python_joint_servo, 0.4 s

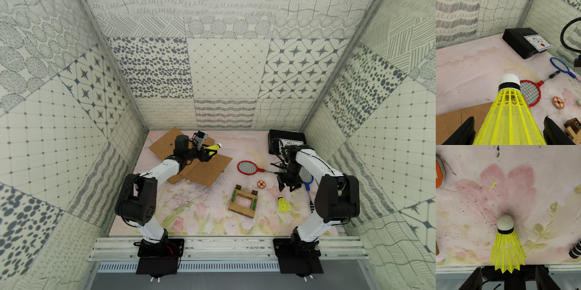R joints 1 97 73 -81 -1 2, 238 -296 96, -29 1 -96, -2 -100 0, 51. L joints -14 97 60 12 43 -2, 425 82 188, 47 -82 -32, -75 -56 34, 64. Camera -94 53 859, 63 0 -77, 0 -100 0
right.servo_j([0.025, 1.700, 1.278, -1.420, -0.024, 0.040])
right.gripper.move(0.051)
left.servo_j([-0.249, 1.693, 1.055, 0.203, 0.745, -0.035])
left.gripper.move(0.064)

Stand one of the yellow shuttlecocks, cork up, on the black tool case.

right.gripper.move(0.050)
left.servo_j([-0.359, 1.706, 1.096, 0.326, 0.843, -0.310])
left.gripper.move(0.058)
